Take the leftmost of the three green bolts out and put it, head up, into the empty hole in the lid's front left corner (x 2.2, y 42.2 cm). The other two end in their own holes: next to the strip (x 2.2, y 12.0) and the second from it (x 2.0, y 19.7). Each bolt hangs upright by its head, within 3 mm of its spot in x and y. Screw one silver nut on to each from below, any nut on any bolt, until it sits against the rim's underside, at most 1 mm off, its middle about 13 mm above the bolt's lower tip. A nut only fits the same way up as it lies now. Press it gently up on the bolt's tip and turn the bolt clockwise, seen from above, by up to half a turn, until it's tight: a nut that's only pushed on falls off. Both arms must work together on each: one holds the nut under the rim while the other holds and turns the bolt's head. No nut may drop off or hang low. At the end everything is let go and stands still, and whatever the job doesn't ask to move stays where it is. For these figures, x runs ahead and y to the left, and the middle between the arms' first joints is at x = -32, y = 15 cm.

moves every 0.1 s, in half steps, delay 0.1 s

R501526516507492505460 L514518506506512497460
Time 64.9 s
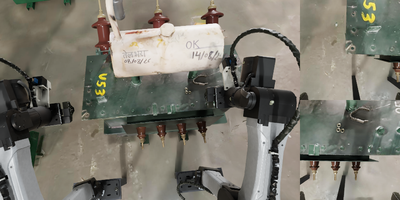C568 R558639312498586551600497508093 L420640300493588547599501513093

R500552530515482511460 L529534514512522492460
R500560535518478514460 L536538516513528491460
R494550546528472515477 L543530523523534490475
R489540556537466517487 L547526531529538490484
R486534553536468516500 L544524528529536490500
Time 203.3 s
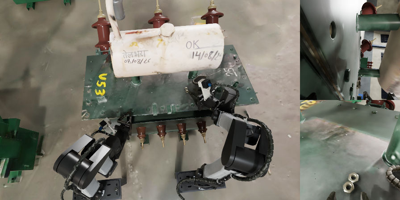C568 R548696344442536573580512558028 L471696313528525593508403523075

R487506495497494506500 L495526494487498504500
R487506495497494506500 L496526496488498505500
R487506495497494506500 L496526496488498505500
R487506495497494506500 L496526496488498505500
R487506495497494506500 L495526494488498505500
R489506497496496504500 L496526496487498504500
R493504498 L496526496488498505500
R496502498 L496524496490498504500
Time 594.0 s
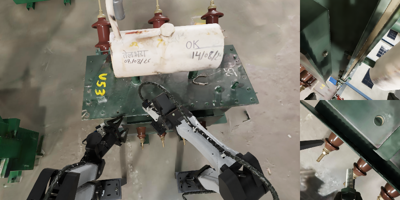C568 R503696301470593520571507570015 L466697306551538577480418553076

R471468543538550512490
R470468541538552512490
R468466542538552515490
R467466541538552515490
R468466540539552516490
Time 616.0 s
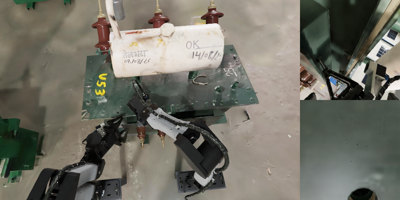C568 R494715311499596527600499507015 L466697306551538577480418553076

R503500489479498498490
R503502489476498497490
R505504490476498497490
R508506490477498499490
R509510492479498498490
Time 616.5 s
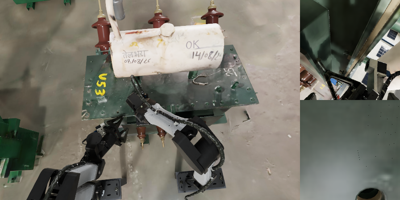C568 R493714310501598517600498508015 L466697306551538577480418553076

R509512495485498498490
R509514495486498499490
R507514496489498502490
R509516498490500501490
R509516498490500501490
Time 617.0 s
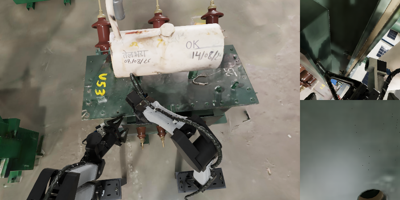C568 R493713309502599514600497508015 L466697306551538577480418553076

R509516498490500501490
R509516498490500501490
R509516498490500501490
R509516498490500501490
R509516498490500501490
R507508496499500501490
R506502497506500503490
R506500497511500503490
R507498499514500503490
R506496500513500502490
R507496502511502501490
R507494502510500499490
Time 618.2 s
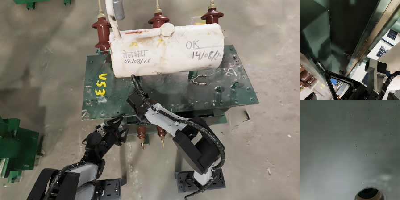C568 R493714310499598518600499508015 L466697306551538577480418553076

R508494500507502499490
R507494499506502497490
R509494498506502497490
R507494499506502497490
R508494500507502499490
R507494499506502497490
R507494499506502497490
R509494498506502497490
R507494499506500497490
R507492499507500499490
R507494499507502499490
R507494499506502497490
R507494499
R507494499
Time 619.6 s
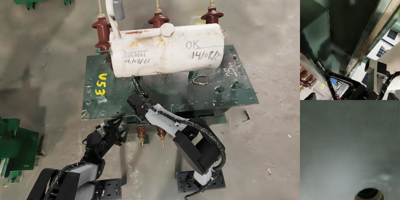C568 R493714310499598519600499508015 L466697306551538577480418553076

R507492499
R507492499
R507492499
R507492499
R506492500
R506492500
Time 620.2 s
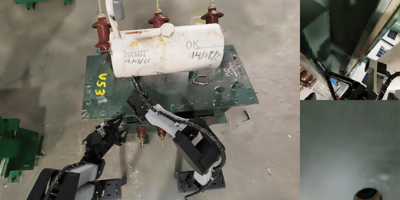C568 R493714310500598520600498508015 L466697306551538577480418553076

R504492499
R501492499
R501492499
R500492497
R500498497506500503490
R500504500510500502490
R499504501517500504490
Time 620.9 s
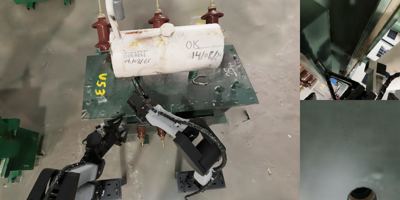C568 R494714310500598522600498508015 L466697306551538577480418553076

R496506501520500504490
R494506503522502504490
R491506505524502503490
R488504505525502504490
R487504504525500504490
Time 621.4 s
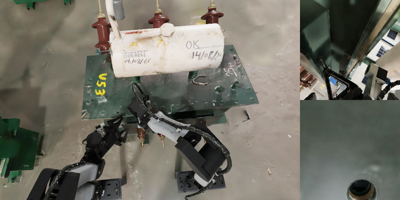C568 R494715311499593536600498508015 L466697306551538577480418553076

R486502505521500505490
R483504505521500505490
R479504503515500505490
R479504500515500505490
R479502500510500505490
